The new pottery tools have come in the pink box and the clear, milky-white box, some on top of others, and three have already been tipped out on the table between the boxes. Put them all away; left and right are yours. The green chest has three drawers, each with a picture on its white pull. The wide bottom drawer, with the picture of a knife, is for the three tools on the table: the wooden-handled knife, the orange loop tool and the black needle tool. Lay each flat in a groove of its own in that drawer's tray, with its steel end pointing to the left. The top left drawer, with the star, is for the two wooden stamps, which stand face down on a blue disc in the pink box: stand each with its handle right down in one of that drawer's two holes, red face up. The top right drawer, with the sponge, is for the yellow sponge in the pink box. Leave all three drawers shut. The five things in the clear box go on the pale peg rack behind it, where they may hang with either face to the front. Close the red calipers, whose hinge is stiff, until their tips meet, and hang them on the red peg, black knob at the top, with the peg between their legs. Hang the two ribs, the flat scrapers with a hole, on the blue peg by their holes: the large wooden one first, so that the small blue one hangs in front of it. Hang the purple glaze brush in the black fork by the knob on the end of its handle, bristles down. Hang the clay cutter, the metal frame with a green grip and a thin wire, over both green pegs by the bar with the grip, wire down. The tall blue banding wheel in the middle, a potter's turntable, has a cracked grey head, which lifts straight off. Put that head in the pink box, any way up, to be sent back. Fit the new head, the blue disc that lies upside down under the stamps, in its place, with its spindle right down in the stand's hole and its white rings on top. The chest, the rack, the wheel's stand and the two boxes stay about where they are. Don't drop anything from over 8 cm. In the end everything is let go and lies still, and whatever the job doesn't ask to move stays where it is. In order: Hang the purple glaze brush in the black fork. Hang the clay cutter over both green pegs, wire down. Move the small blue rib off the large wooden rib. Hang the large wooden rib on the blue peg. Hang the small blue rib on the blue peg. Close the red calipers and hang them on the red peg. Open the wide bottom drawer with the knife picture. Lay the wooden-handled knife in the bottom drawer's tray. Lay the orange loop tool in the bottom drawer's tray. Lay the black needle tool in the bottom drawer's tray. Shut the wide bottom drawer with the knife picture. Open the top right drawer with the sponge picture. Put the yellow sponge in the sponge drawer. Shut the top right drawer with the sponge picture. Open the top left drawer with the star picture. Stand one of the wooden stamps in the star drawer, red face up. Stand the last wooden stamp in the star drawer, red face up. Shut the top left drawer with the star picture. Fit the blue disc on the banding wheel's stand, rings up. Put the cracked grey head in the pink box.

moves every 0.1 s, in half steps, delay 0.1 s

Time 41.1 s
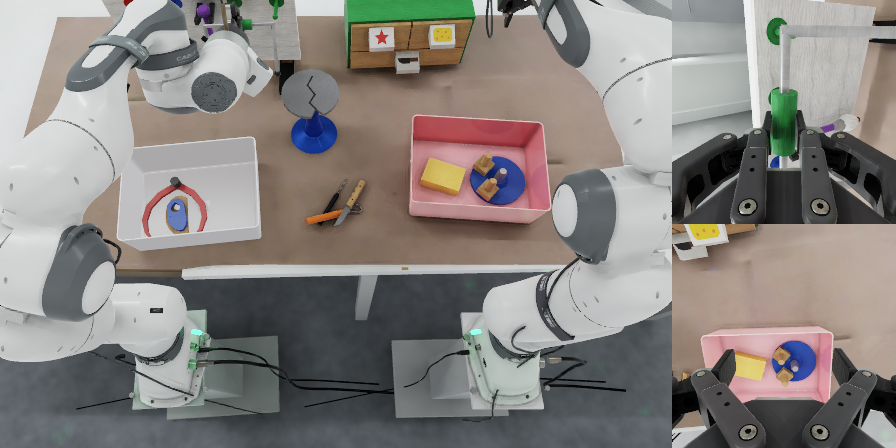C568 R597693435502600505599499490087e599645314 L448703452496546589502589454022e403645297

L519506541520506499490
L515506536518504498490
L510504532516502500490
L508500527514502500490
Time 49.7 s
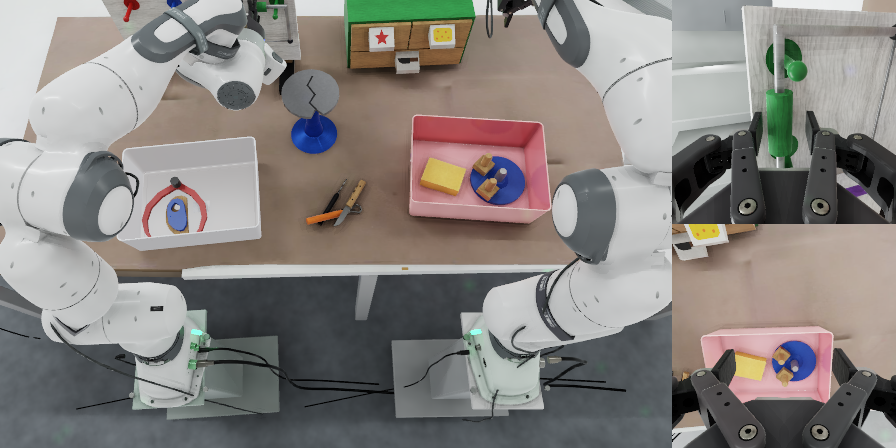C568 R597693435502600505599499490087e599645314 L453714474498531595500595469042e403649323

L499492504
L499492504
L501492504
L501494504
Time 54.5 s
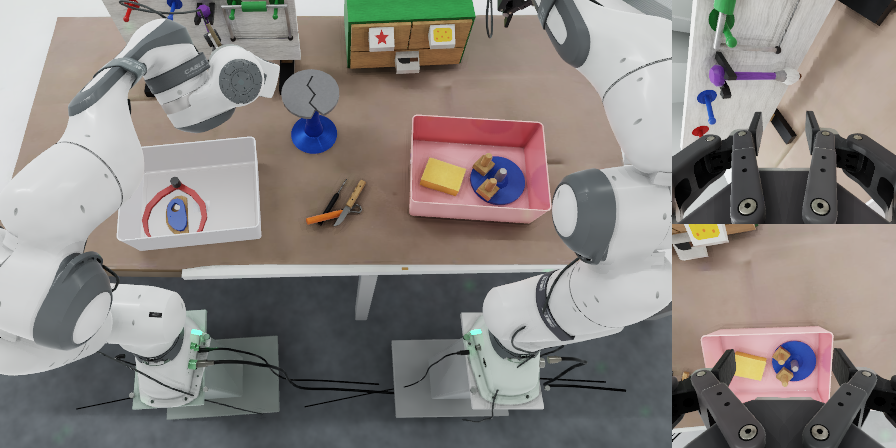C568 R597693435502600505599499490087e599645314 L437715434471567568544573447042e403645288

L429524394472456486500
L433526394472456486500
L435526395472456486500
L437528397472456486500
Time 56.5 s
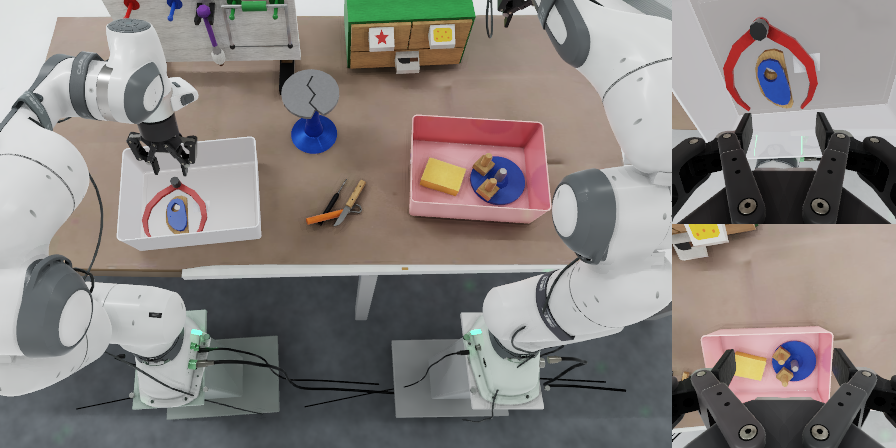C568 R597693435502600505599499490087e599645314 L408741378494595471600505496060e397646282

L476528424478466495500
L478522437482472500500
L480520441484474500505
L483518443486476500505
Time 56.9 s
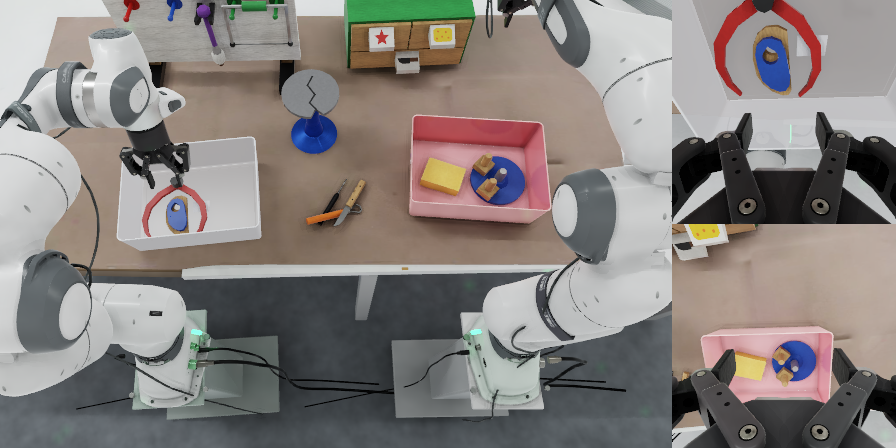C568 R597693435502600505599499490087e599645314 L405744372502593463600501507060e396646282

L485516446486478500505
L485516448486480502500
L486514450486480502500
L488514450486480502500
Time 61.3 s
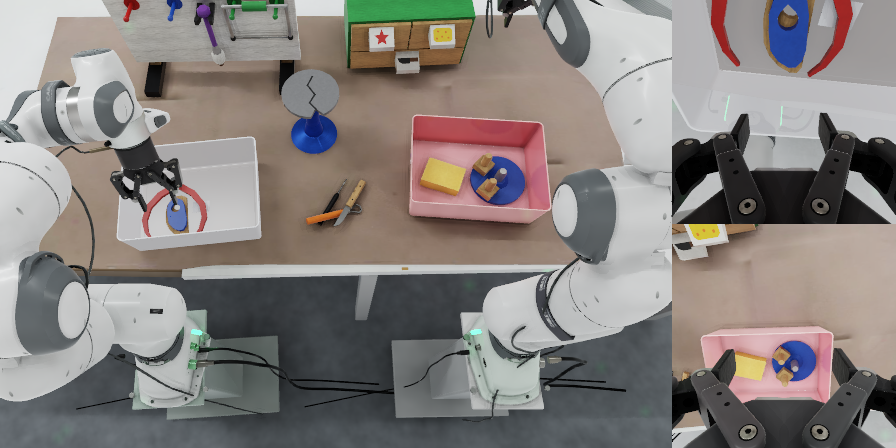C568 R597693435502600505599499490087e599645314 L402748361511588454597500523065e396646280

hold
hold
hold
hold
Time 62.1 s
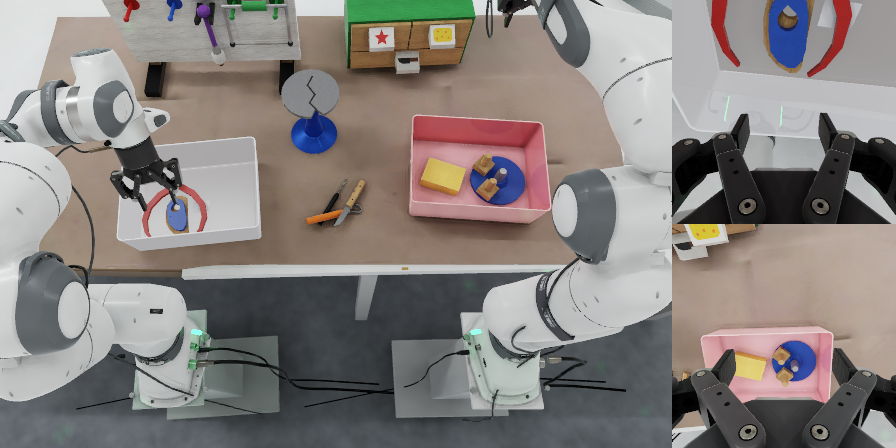C568 R597693435502600505599499490087e599645314 L402748361511588454597500523065e396646280

hold
hold
hold
hold
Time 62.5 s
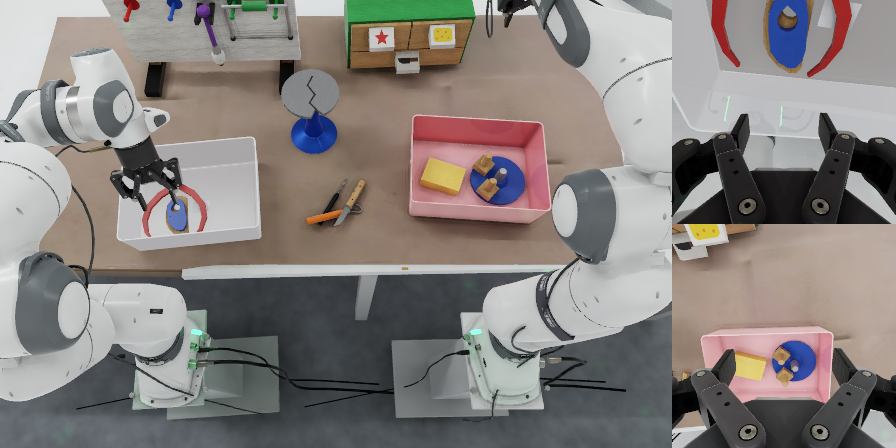C568 R597693435502600505599499490087e599645314 L402748361511588454597500523065e396646280

hold
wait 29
L501528510
L500554518
L501578522
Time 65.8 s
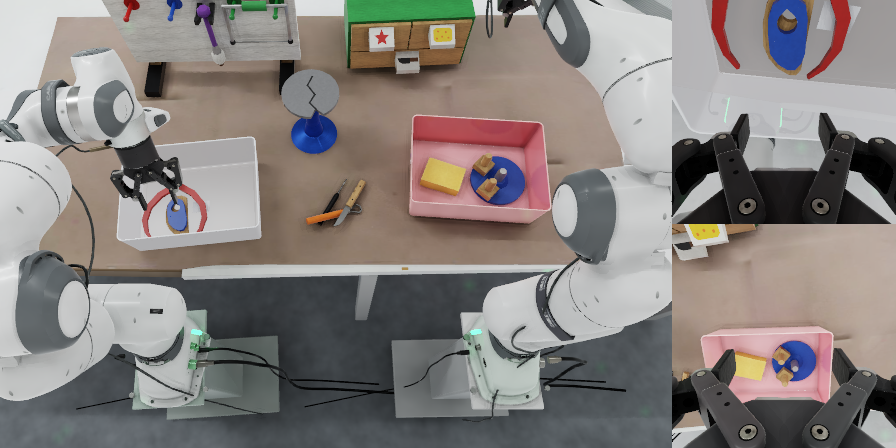C568 R597693435502600505599499490087e599645314 L402749362511589455597499523065e396646282

L501592520
L503572510
L503562504
L504554501498498500500
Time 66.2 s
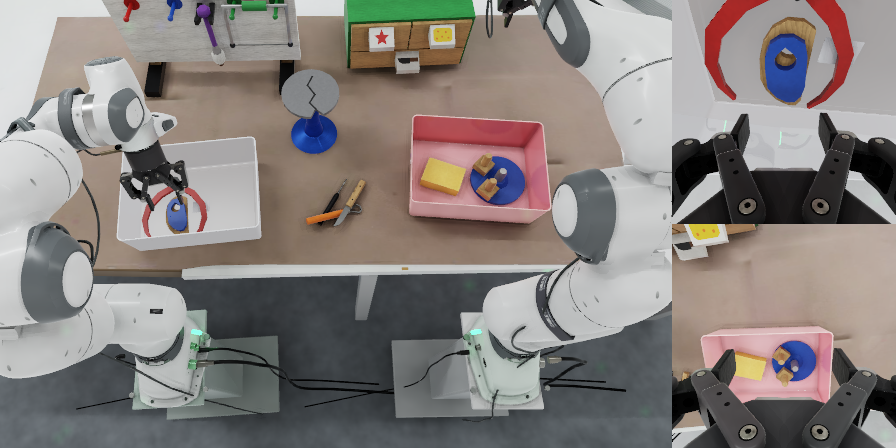C568 R597693435502600505599499490087e599645314 L401760366511588454597500523065e396645290

L504538499
L505538495
L505536493
L505530491
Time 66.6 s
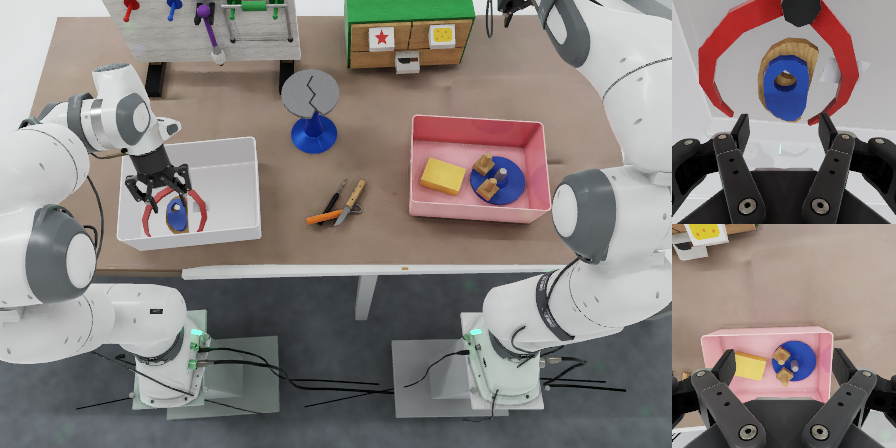C568 R597693435502600505599499490087e599645314 L401766368510588454597501523065e396645296

L506530489
L505528491
L507526491
L507522491
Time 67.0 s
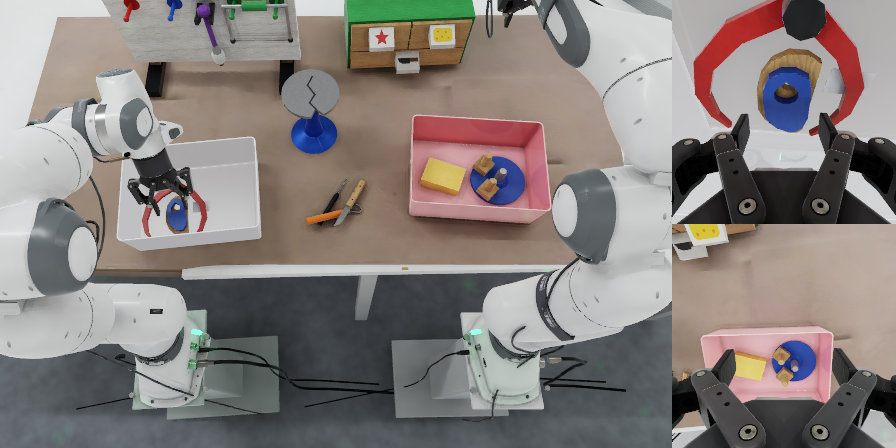C568 R597693435502600505599499490087e599645314 L401770368510588454597501523065e396645298

L507522491
L507522491
L507520491
L508518489
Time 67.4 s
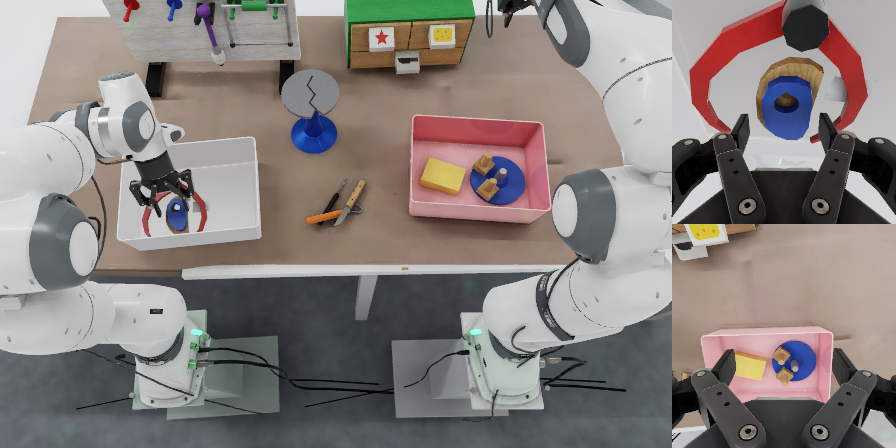C568 R597693435502600505599499490087e599645314 L401773368510588454597501523065e396645300

L508514489
L508510489
L507506491
L507506491
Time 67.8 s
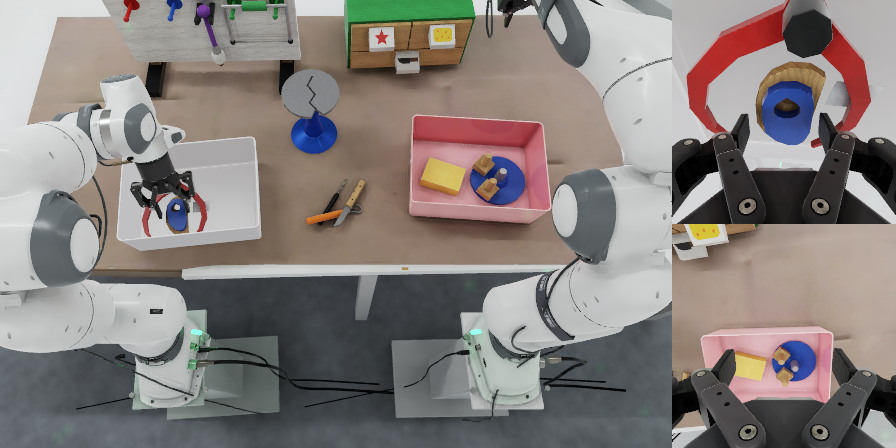C568 R597693435502600505599499490087e599645314 L401774367510588454597501523065e396645301

L507506491500498498460
L507504491500498498460
L509502493500498498460
L506500497502498498460
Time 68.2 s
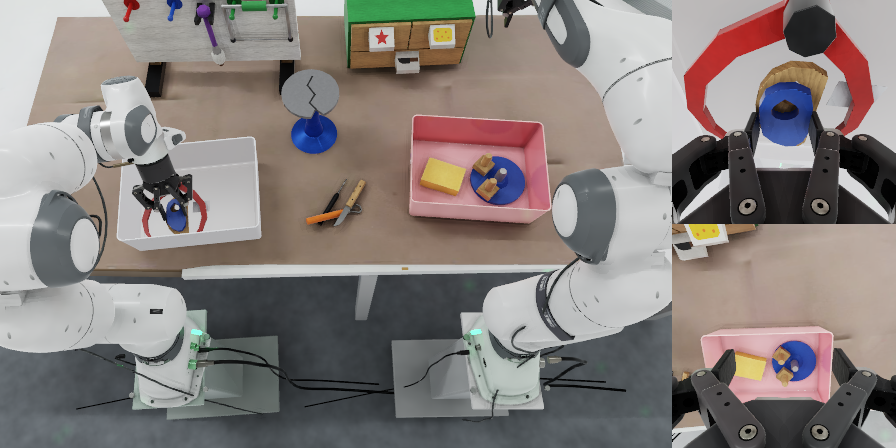C568 R597693435502600505599499490087e599645314 L401774367510588454597501523046e396645301

L505500495500498498460
L505500495500498498460
L505500495500498498460
L505500495
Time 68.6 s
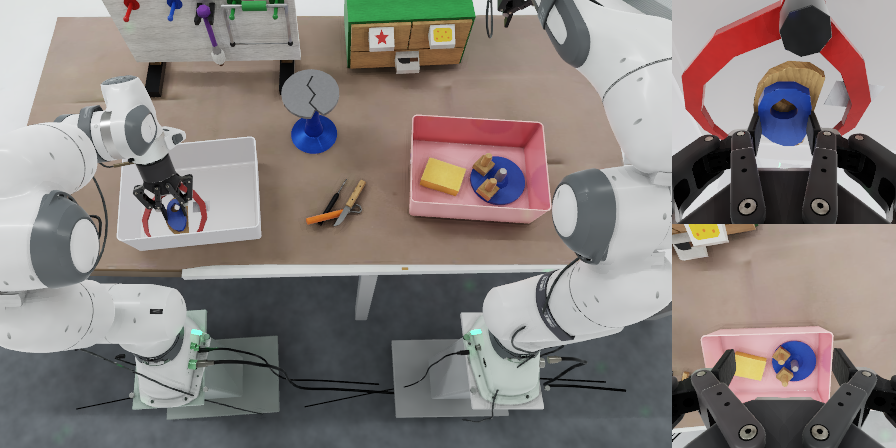C568 R597693435502600505599499490087e599645314 L401774367510588454597500523044e396645300

L505500495
L505500495
L503500494
L503500494
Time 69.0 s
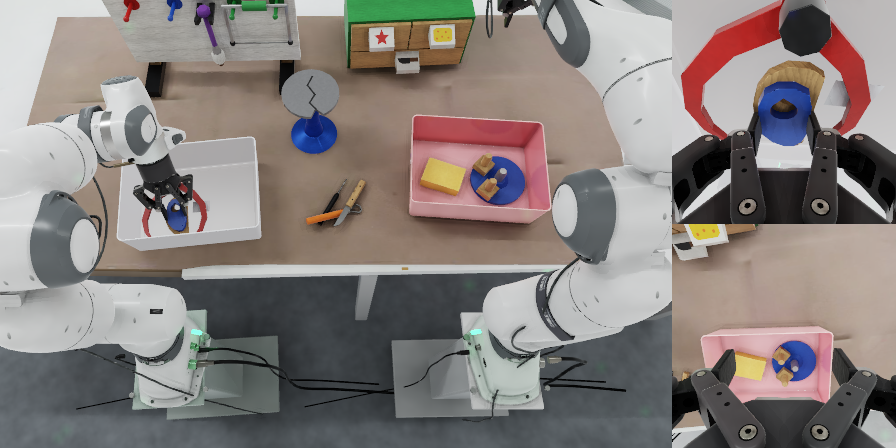C568 R597693435502600505599499490087e599645314 L401774367511588454597500523044e396645300

L503500496
L503500496
L503500496
L503500496
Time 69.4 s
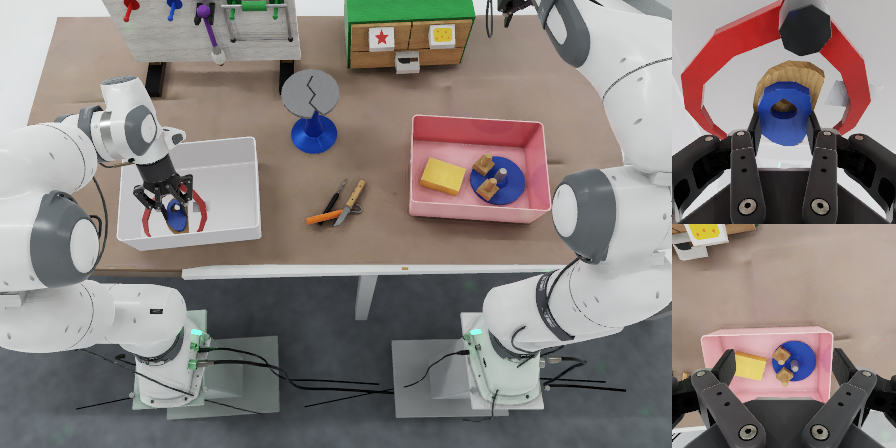C568 R597693435502600505599499490087e599645314 L401774367511588454597500523044e396645300

L503500496
L503500496
L503500496
L503500496
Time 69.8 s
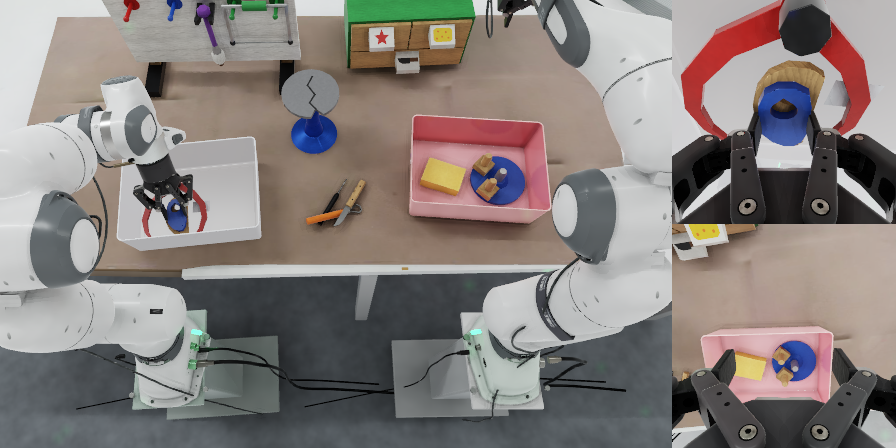C568 R597693435502600505599499490087e599645314 L401774367511588454597500523044e396645300

L503500496
L503500496
L503500496
L503500496
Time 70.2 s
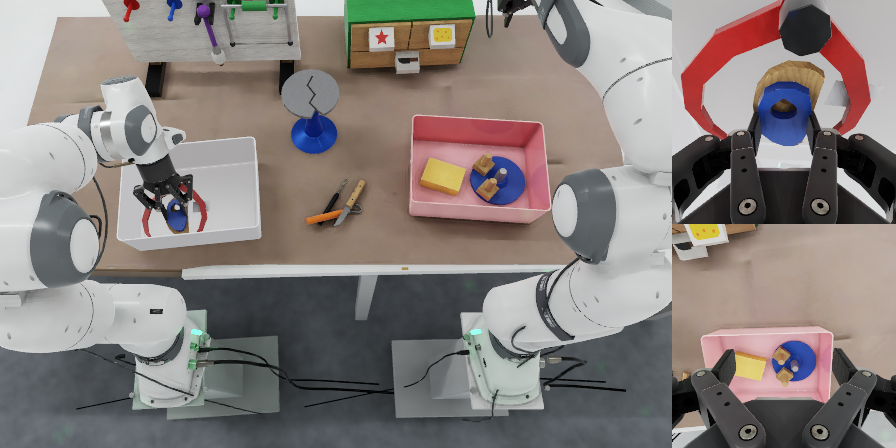C568 R597693435502600505599499490087e599645314 L401774367511588454597500523044e396645300

L503500496
L503500496
L504474499
L506446501
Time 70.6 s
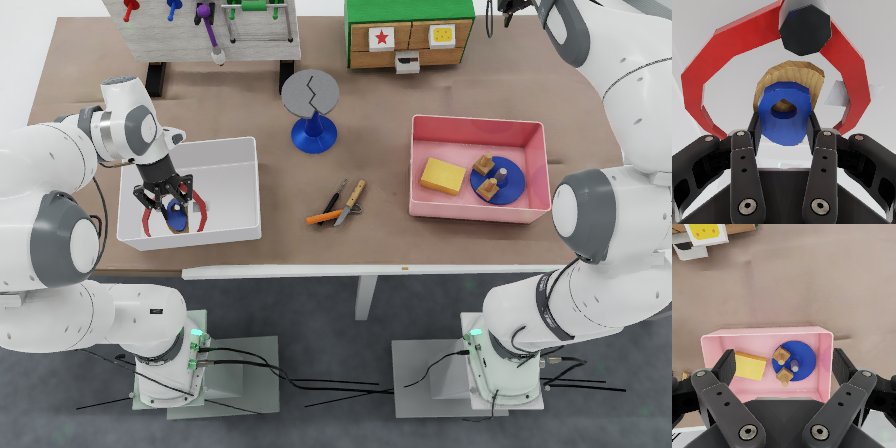C568 R597693435502600505599499490087e599645314 L401774367511588454597500523044e396645300

L529440510500500498490
L550436519
L572446532500502500490
L586460538
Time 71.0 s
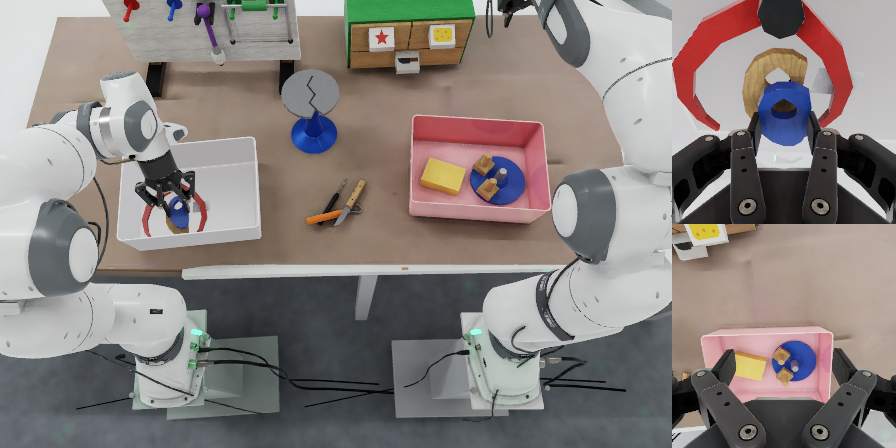C568 R597693435502600505599499490087e599645314 L405770368512588455597498522044e396645298

L570472533
L572480536496500503490
L575486540494500503490
L563488539492498503490
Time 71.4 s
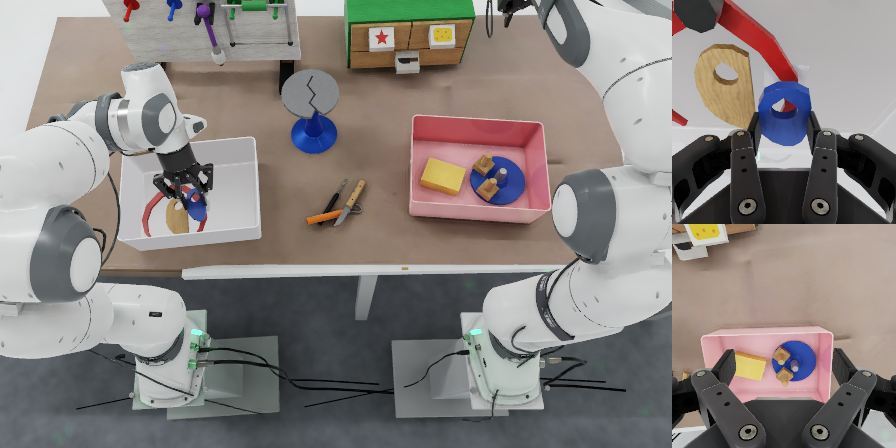C568 R597693435502600505599499490087e599645314 L416767371511589457598498520044e398645298

L567496541492498503490
L565500541492498503490
L554500535494498503490
L542510532494498503490
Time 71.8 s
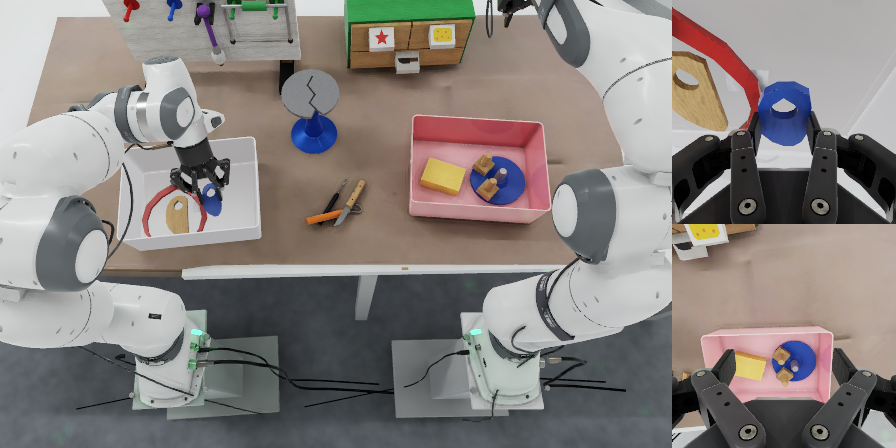C568 R597693435502600505599499490087e599645314 L425767374510589455598498519044e399645303

L533518529496496501490
L523516525496496501490
L515518522496494501490
L513516522498496502490
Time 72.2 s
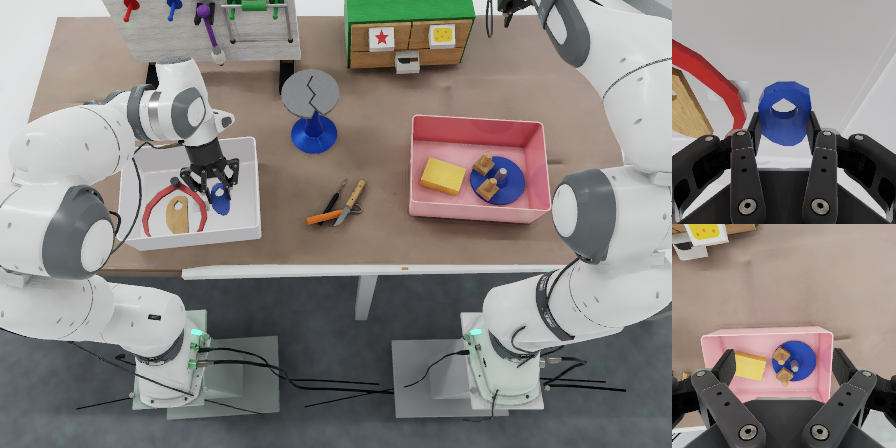C568 R597693435502600505599499490087e599645314 L429770376510589454598499518044e400645308

L511516522
L512514520
L510514515
L510516513
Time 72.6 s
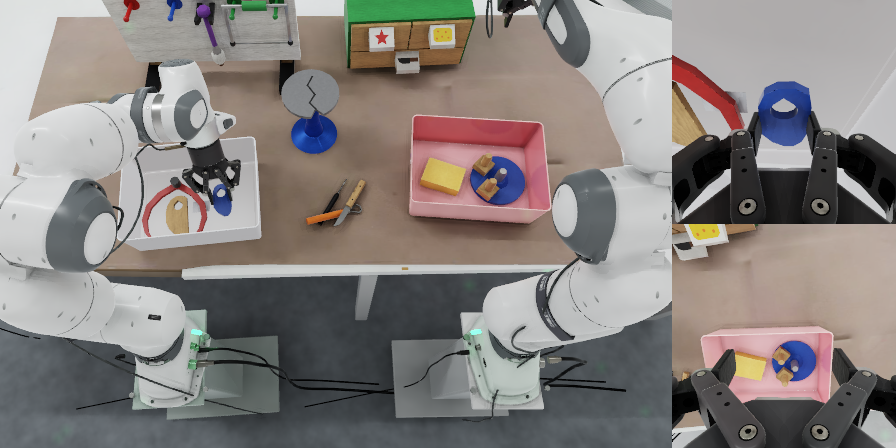C568 R597693435502600505599499490087e599645314 L429773376510589455598499519044e401646310

L510514513
L511512511
L509510511
L509506511
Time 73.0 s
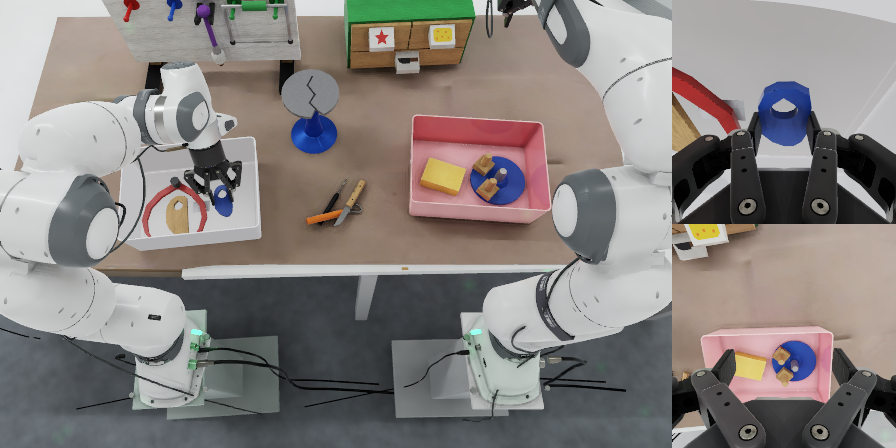C568 R597693435502600505599499490087e599645314 L429775377510589455598499519044e401646312

L509504511
L509502509
L509500509
L509500509
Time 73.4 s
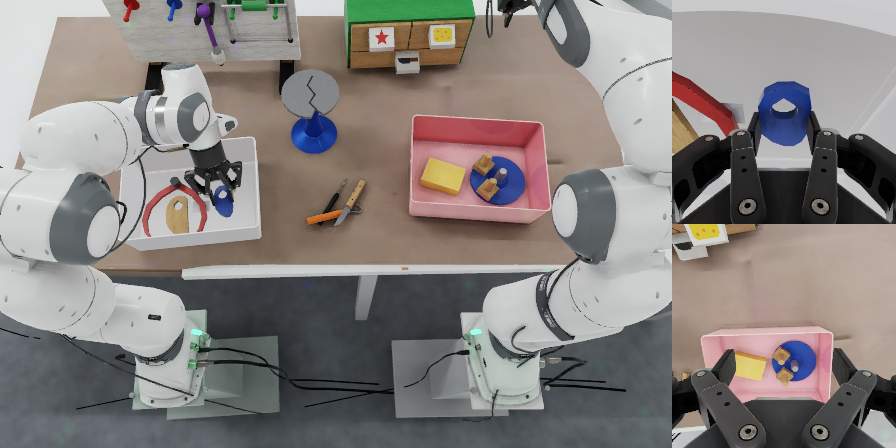C568 R597693435502600505599499490087e599645314 L429776377510588454598499519044e401646312

L509500509
L509500509
L507498511
L505498511
L503498508
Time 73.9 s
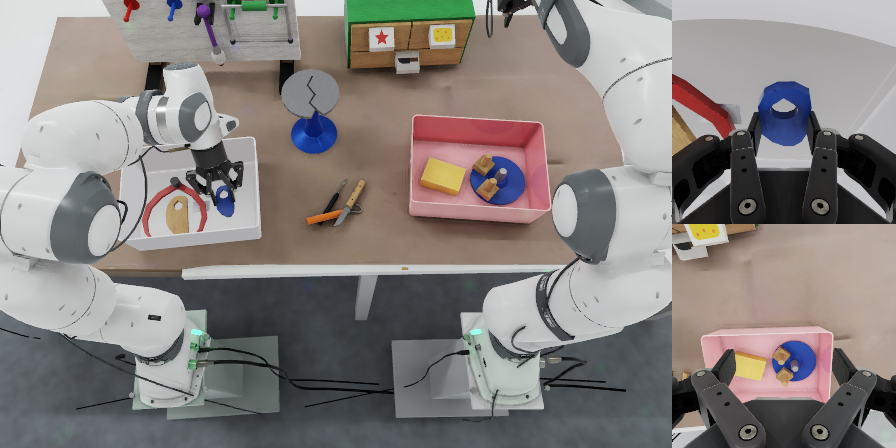C568 R597693435502600505599499490087e599645314 L430776378510588454598499520044e401646313

L501498504
hold
L498496498
L499496496
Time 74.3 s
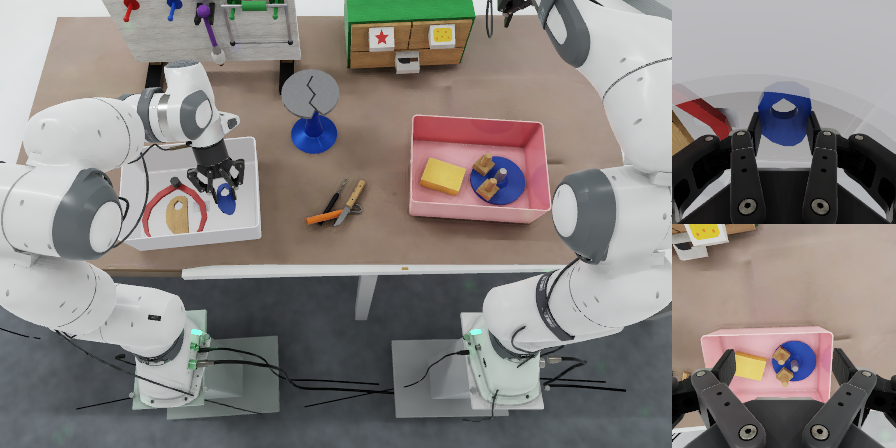C568 R597693435502600505599499490087e599645314 L430776379510588454598500520044e401647314

L499496496
L499496496
L499496496
L498498498
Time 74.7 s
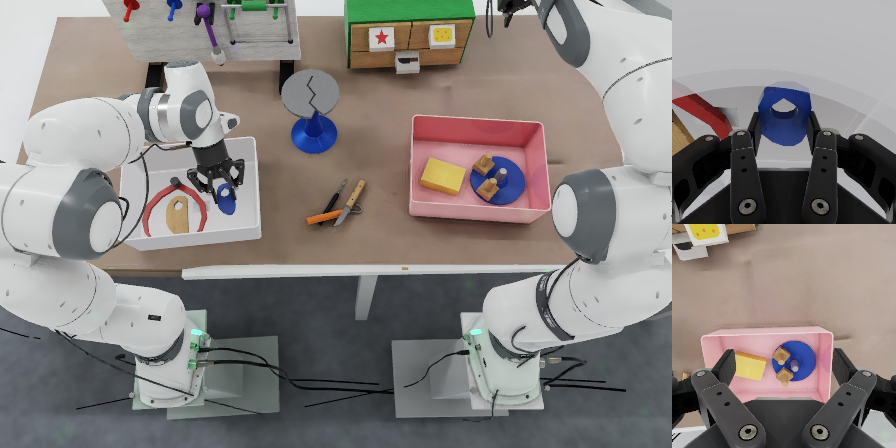C568 R597693435502600505599499490087e599645314 L430776378510588454598500520044e401647314

hold
hold
hold
L498498500500500500517
L498498500500500500517
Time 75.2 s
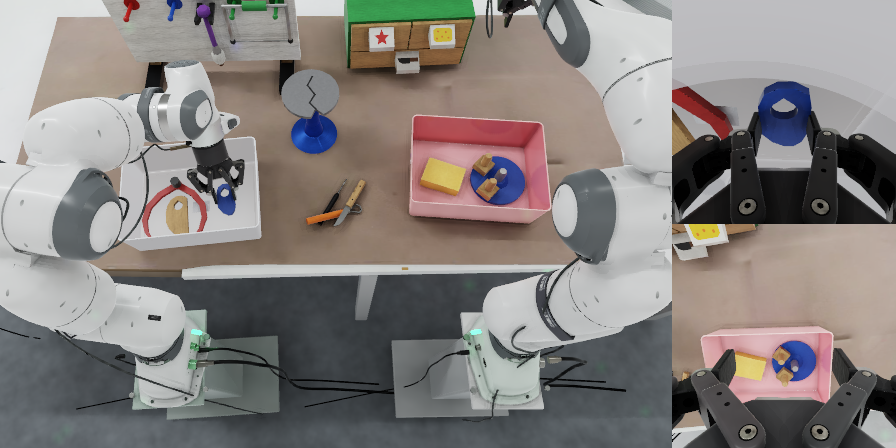C568 R597693435502600505599499490087e599645314 L430776378510588454598500520044e401647314

L498498500500500500517
L498498500500500500512
hold
hold
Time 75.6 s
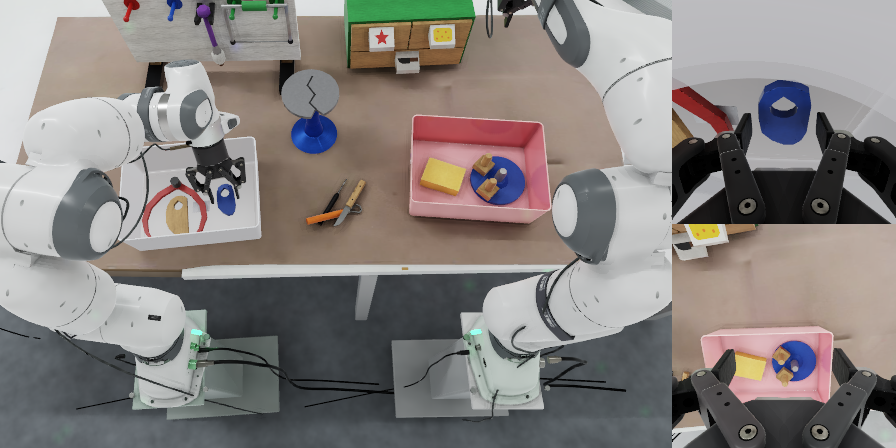C568 R597693435502600505599499490087e599645314 L430776378510588454598500520061e401647314

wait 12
L496462497
L494424497
L472406484
L451402471
L431424457504502503506
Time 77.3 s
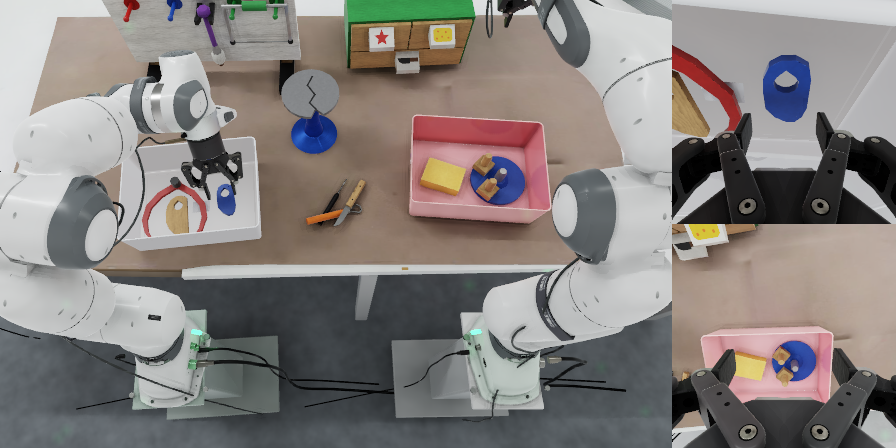C568 R597693435502600505599499490087e599645314 L429765377511587452598499521061e400646308

L418446447506506503506
L420468445506508503506
L417478441504510503500
L419482441504510503500
